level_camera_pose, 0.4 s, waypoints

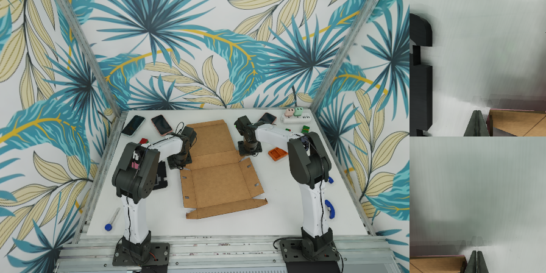R 203 834 559, 11 96 24, 99 -12 6, 0. L -140 833 492, -20 96 19, 94 13 33, 0. Camera 859, -1 78 62, 100 2 0
R551708390511596524599488506000 L465708373480596519594513533000

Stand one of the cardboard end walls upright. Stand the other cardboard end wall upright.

R553698390510596525599488507000 L463697372481596520594511533000
